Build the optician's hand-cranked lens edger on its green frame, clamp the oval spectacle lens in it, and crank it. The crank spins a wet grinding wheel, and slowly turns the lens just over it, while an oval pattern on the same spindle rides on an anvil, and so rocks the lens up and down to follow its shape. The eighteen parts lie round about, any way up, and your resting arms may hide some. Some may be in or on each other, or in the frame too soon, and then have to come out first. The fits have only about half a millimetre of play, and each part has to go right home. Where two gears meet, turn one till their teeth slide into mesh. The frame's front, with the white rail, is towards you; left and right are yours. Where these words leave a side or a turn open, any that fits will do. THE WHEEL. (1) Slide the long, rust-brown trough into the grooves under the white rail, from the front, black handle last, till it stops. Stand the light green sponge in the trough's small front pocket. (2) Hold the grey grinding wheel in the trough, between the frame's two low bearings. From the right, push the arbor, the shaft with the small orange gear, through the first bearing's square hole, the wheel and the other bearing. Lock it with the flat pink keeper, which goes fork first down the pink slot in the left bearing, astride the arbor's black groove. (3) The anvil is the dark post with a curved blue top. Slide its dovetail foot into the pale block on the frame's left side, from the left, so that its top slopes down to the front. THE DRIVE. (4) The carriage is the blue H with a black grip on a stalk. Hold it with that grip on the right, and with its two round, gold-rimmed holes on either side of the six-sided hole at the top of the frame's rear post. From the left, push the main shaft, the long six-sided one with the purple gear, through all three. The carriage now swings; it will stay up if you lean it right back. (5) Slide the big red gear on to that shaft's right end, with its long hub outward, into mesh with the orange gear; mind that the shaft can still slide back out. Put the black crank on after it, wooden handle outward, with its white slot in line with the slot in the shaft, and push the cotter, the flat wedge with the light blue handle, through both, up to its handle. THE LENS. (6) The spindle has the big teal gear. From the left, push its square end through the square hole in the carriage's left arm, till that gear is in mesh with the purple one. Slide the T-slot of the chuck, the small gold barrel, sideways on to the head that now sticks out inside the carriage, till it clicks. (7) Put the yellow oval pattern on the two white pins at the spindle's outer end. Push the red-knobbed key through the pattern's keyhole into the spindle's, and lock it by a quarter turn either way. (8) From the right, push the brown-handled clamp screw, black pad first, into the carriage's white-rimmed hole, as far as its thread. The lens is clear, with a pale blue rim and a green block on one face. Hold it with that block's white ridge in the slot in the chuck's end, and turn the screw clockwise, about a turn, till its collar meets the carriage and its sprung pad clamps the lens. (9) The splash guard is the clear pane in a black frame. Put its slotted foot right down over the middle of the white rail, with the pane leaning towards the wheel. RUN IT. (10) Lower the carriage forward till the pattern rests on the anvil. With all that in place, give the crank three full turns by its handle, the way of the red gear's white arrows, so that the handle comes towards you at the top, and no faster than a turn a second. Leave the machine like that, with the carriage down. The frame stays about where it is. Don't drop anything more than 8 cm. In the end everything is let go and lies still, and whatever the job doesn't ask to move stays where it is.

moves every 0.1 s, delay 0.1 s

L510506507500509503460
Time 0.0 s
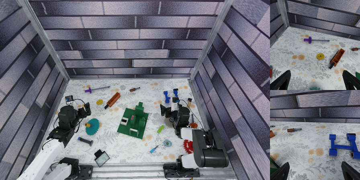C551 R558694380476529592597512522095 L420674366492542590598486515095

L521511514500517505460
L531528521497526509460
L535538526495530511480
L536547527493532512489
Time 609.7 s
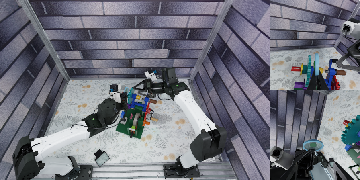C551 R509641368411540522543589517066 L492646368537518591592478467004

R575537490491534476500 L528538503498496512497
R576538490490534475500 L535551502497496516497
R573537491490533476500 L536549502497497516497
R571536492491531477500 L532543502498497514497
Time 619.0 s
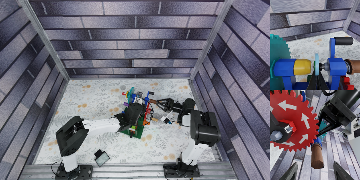C551 R538680371405497530494404471066 L514679379531532590595500468004

R494498505
R494498504
R494497503501501500500
R493497502
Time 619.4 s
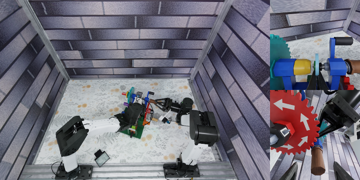C551 R535680372405497530494404472066 L514679379531532590595500468004

R496497502
R498497502
R501497502
R501497502
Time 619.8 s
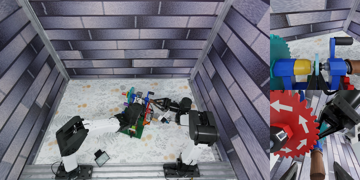C551 R534680372405497530494404472066 L514679379531532590595500468004

R501497502
R501497502
R501497501
R500498501
R500498500
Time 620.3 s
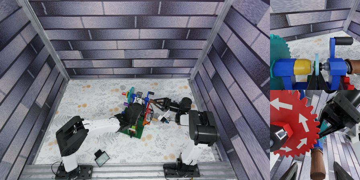C551 R534680373405497531493404471066 L514679379531532590595500468004

R500498500
R500498499
R500498499
R500498499
R500498499
R500498499
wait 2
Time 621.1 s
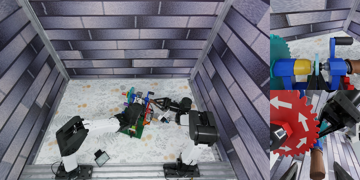C551 R534680373405497531493405471066 L514679379531532590595500468004

R500500500500499500460
R499500500500499500460
R499500500500500500460
R499500500500500500473
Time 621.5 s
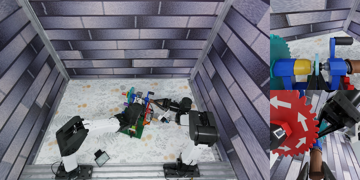C551 R534680373405497531493405471022 L514679379531532590595500468004

R500500500500499500479
R500500500500500500479
R499500500500500500479
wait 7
L499498498500499499497
L498497497500498498497
L498497497
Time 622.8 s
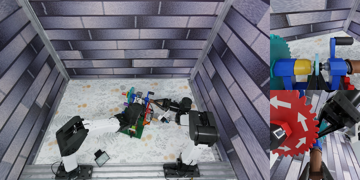C551 R534680373405497531493405471022 L514679379530532590595501468004

L498497498
L499498498
L499498498
L499498498
L499498498
L499498498
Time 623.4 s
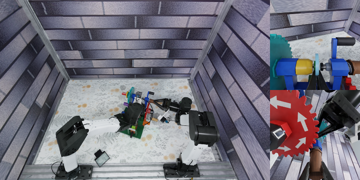C551 R534680373405497531493405471022 L514679379529532590595500470004

L499498498
L499498499
L499498499
L499498499
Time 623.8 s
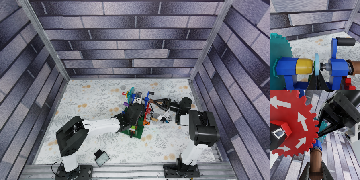C551 R534680373405497531493405471022 L514678379529532590595499470004

L499498499
L499498499
L499498499
L499498499
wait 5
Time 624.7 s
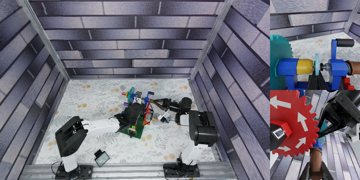C551 R534680373405497531493405471022 L513678378529532590595499470004

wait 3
L499500501
hold
L498500501
L497500502
L498500502
hold
hold
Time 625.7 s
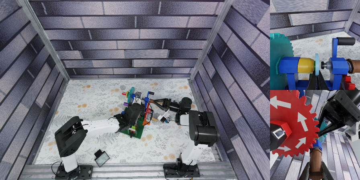C551 R534680373405497531493405471022 L513678378529532590595499470004

hold
R500500500489499504505
R500500500478499508500
R500500500460499514500
R499500500447499519500
R499500500437499522500
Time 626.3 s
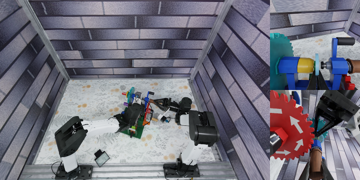C551 R534680372405497532503400498022 L513678378529532590595499470004

R499500500432499524500
R498500501430499525500
R497499501428499526500
R498499501427499526500
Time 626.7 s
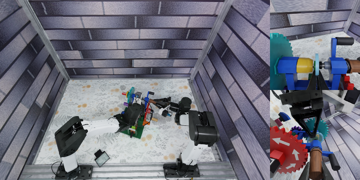C551 R533679372406497533523421557022 L513678378530532590595499469004

R499499501427499526500
R499499501428499526500
R499499501428499526500
R500499501428499526500
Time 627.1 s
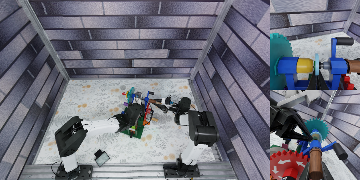C551 R533678372406498534534482592022 L513678378530531590595499469004

R500499501428499526500
R501499501428499526500
R501499502429499526500
R499499502429499525500
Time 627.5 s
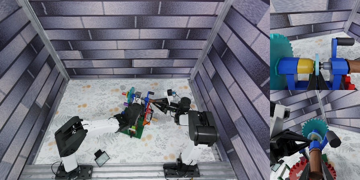C551 R533677373406500534529553580022 L513678378529531590595499469004

R499500502429499525500
R499500503429500525500
R500500503429500525500
R500500502429500525500
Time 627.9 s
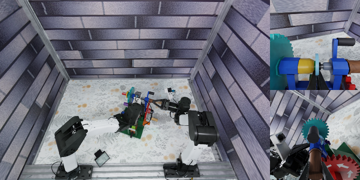C551 R533677374406502533511595528022 L513678378529531590595499470004

R500500502428500525500
R500501502441500521500
R499501503453500517500
R499501503470500511500
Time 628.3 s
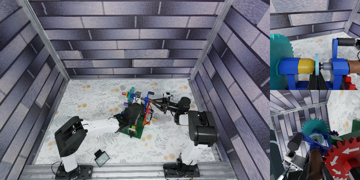C551 R533677375405502532492595469022 L513678378529531590595499470004

R499501502483500506500
R499501502492500503500
R499501502496501502500
R500500500500500500500
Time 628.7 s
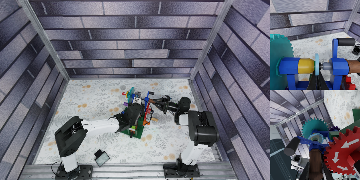C551 R533677375405502531487589456022 L513678378529531590595499470004

R500500500500500500500
hold
hold
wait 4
R500500500501500500516
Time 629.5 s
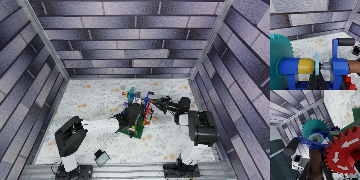C551 R533677375405502531487589455022 L513678378529531590595499470004

R500500500501500500516
R500500500501500500511
R502500501
R503500501
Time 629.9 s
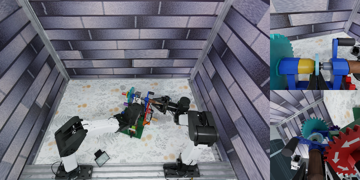C551 R532677374405502531487589455037 L513678378529531590595499470004

R502500501
R502500501522501492500
R502501501542501485500
R502501501560501479500
R501501501568501476500
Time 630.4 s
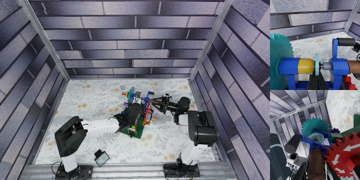C551 R532677374405502531496599483037 L513678378529531590595499470004

R501501500573501475500
R501501500575501474500
R501501500576501473500
R501501500577501473500
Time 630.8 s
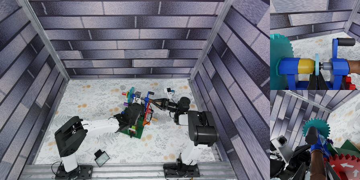C551 R532676373406501533518584551037 L513678378529531590595499470004

R501501500577501473500
R501501500577501473500
R501501500577501473500
R501501500577501473500
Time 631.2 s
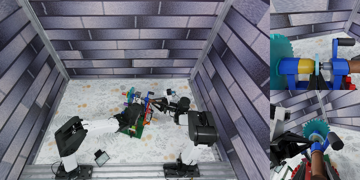C551 R531676372406499533533521592037 L513678378529531590595499470004

R501501500576501473500
R501501500576501473500
R501501500576501473500
R501501501576501474500
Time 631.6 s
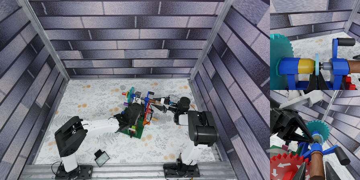C551 R531677372406497533529445578037 L513678378529531590595499470004

R501501501575501474500
R501501501575501474500
R501503501575501473500
R501503501575501473500
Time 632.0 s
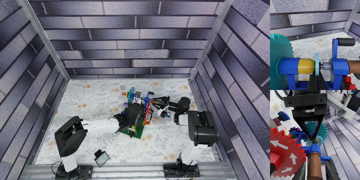C551 R531678372405496531510402517037 L513678378529531590595499470004

R501503501553501481500
R501503500531501489500
R501503500514500495495
R501503500505500497495
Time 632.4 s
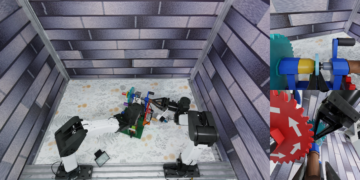C551 R531678372405496530495404472036 L513678378529531590595499470004

R501504501501500499490
R501504501499500499490
R501503500498500500490
R500502500498500500490
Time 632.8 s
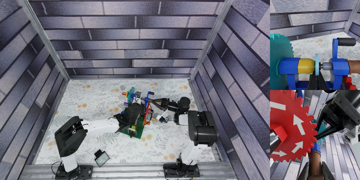C551 R531679373405497530494405470023 L513678378529531590595499470004

R500501500498500500490
R500501500498500500495
R500500500498500500495
R500500500498500500495
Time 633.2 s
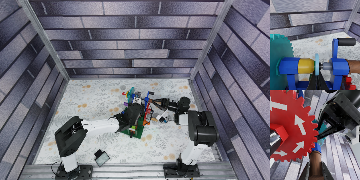C551 R531679373405497530494405470022 L513678378529531590595499470004

R500500499499500501505
hold
hold
R500500499489500504500
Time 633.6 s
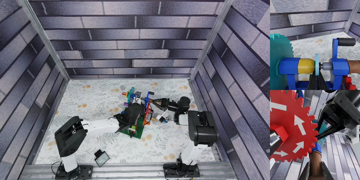C551 R531679373405497530494404472022 L513678378529531590595499470004

R499500500479500508500
R497500500473500509500
R496500501472500510500
R495500502472500510500
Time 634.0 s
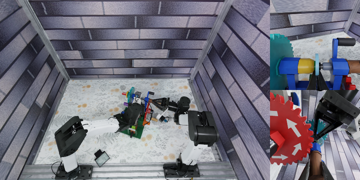C551 R531679373405497530500400491022 L513678378529531590595499470004

R494500502471500510500
R493500503471500510500
R493500503471500510500
R494500503471500510500
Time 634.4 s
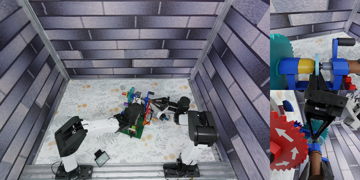C551 R531679372405497531509402517022 L513678378529531590595499470004

R494500502470500510500
R495500502470500510500
R495500502470500511500
R495501502470500511500
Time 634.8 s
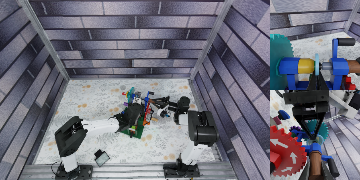C551 R531678372405497532517411542022 L513678378529531590595499470004

R495501501470500510500
R496501501471500510500
R496501501471499510500
R495501501469499511500
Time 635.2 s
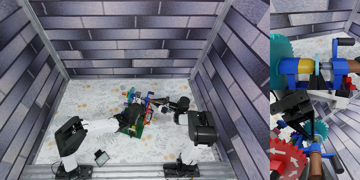C551 R531678373406497533524426562022 L513678379529531590595499470004

R495501501469499511500
R494501501467499511500
R500500500500500500500
R500500500500500500500
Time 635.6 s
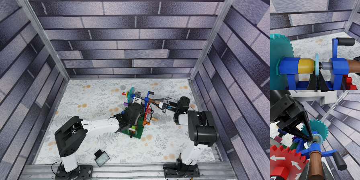C551 R531678373406497534528439574023 L513678379529531590595499470004

hold
hold
hold
R499500500500500500522 L500500500500500500514
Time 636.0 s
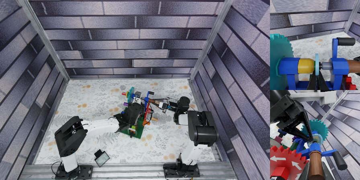C551 R531678373406497534528438573023 L513678379529531590595499470004

R499500500500500500522 L501500499500500500508
R500500500500500500514 L501500499500499500505
hold
hold
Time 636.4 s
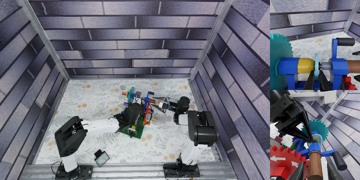C551 R531678373406497534528438574044 L513678378530531590595499469012

hold
R506500497
R512500493501498500500
R515500491 L497498493
R516500491 L495497487499499501500
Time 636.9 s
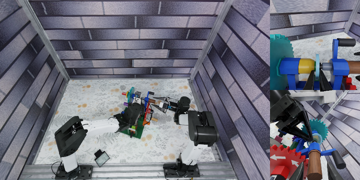C551 R533677373406497534528438573044 L513678379528531591596499471012

R511501491 L494498485
R508502492499499500500 L492496483
R506502493 L489493484
R506503494 L490492484
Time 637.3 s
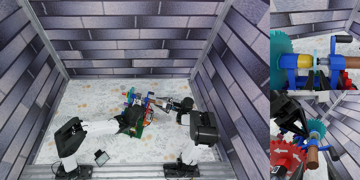C551 R536677372406497534528438573044 L513678375528532591596500471012

R506501494 L490493485
R504501495 L491496489
R503501495 L491497489
R501501495 L492496489
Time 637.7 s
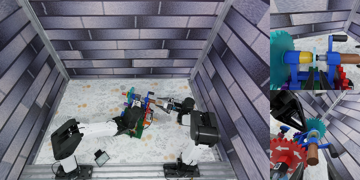C551 R537677372406497534528438573044 L512677373528532591596499471012

R501501495 L492495487500501500500
R501501495 L493495489
R501501495 L493496492
R501500496 L493497495
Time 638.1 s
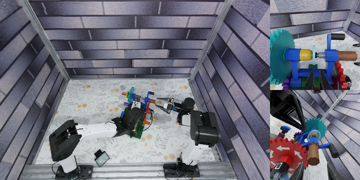C551 R537678371406497534528438574044 L512676371528532590596499470012

R501499498 L493498495
R501498499 L493498495
L495497496
L498497498
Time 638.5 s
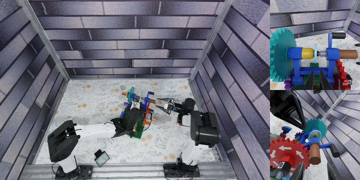C551 R538678370406497533528438574044 L510675370528532590596499470012

hold
hold
hold
hold
